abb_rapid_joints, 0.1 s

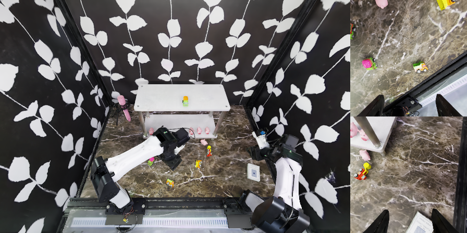R joints -34 61 51 -53 -30 -43, 251 -372 180, 62 18 -77, 27 -96 -1, 58. L joints -54 91 86 -82 -1 -12, 172 79 184, 2 -4 -100, -66 -75 2, 69. Camera -110 60 906, 63 -1 -78, 0 -100 1
T_ROB_R: MoveAbsJ [-34.4,60.5,51.2,-53.0,-29.7,-42.6], vmax, fine, tool0;
T_ROB_R: g_MoveTo 58.0;
T_ROB_L: MoveAbsJ [-53.6,91.0,85.9,-82.2,-0.6,-11.7], vmax, fine, tool0;
T_ROB_L: g_MoveTo 69.0;

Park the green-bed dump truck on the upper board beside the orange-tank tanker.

T_ROB_R: g_MoveTo 58.6;
T_ROB_L: MoveAbsJ [-57.3,101.4,81.1,-78.9,5.1,-25.7], vmax, fine, tool0;
T_ROB_L: g_MoveTo 67.9;
